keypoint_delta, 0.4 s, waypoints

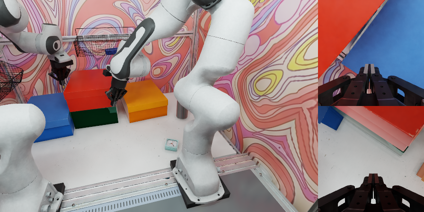R -239 464 802, -34 94 -1, 62 24 75, 1. L -591 431 995, -13 99 7, -56 -2 -82, 1. Camera 644, 0 52 86, 100 0 0

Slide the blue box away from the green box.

R440482477501502515497499507 L471522517490498503487499493
